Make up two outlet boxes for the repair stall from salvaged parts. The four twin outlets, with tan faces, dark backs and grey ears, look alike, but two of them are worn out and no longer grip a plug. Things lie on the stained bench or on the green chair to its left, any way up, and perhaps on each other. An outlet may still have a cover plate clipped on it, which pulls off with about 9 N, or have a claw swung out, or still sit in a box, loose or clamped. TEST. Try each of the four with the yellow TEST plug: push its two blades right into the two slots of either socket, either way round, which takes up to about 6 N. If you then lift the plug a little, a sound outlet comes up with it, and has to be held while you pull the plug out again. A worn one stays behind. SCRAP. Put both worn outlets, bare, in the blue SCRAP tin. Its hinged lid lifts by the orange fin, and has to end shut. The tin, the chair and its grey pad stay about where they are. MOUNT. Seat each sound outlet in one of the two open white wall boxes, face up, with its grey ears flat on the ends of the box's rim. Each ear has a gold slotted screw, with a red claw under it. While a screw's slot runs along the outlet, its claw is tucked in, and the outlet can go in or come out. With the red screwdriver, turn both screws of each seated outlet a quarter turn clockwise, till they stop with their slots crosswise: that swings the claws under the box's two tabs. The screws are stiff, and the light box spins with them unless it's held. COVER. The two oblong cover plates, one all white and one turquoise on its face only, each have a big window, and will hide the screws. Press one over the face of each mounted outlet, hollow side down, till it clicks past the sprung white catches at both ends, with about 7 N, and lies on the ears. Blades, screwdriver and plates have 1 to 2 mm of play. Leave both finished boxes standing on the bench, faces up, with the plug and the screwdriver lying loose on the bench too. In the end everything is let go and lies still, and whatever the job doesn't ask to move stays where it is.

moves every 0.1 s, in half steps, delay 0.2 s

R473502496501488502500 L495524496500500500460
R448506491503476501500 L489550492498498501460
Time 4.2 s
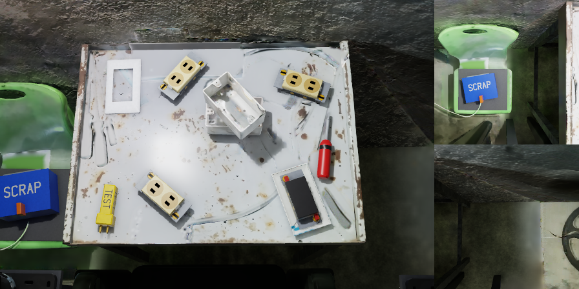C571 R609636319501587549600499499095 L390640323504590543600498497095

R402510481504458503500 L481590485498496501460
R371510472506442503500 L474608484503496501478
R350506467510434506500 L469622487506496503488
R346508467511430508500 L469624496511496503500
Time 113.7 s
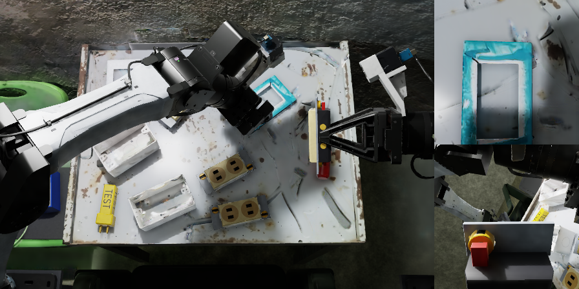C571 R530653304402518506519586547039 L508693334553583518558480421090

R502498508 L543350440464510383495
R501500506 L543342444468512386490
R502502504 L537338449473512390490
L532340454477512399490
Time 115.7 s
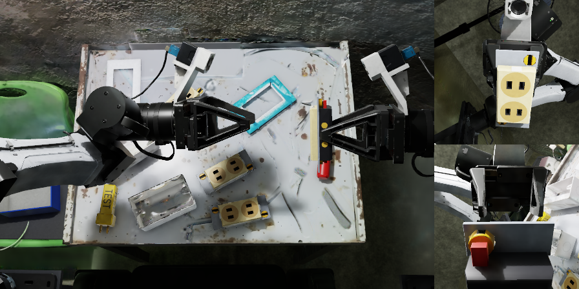C571 R531653304402517506518585549039 L507655311599484493483414452062

L502494504
hold
hold
hold
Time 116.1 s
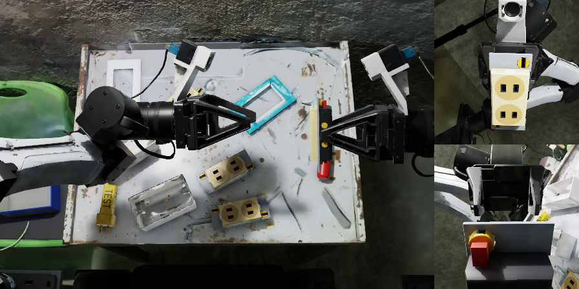C571 R531653304402517506518585549039 L508654311598484493482415451062

hold
L521496498501498497500
L542494494
L562492493499496498500
L565500496497496499500
L546508506496494502500
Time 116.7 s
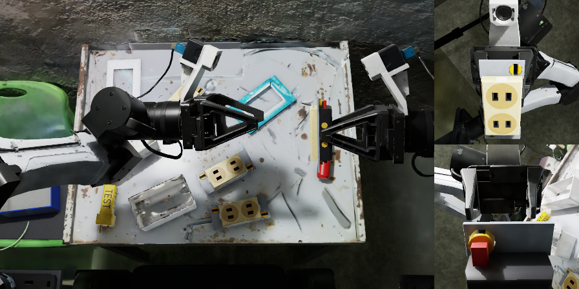C571 R531653304402517506518585549039 L513651309598481492479416449062

L540514511496494505500
L535514511494494505500
L536510508496496505500
L533510503496498505500
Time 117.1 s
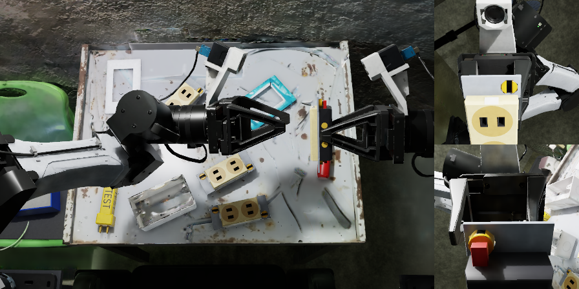C571 R531653304402517506518585549039 L520649309598479494479416449062

L524516503497498506500
L519518506497498506500
L519518506497498506500
L521516505496498505500
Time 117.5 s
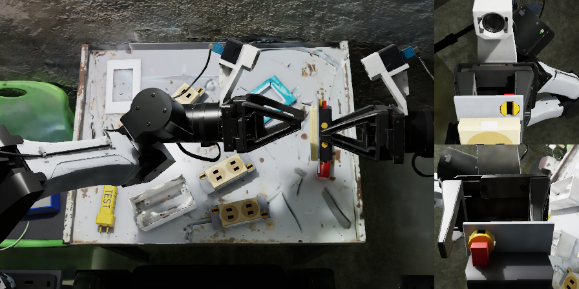C571 R531653304402517506518585549039 L525648309598479494479416449062

L521514502496498505500
L520514503
L513516504497500506500
L509516504
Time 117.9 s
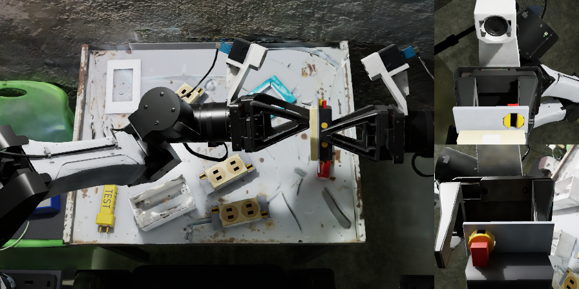C571 R531653304402517506518585549039 L527648309598479495480416450062

L505516504
L504516503
L504516503
L504514503
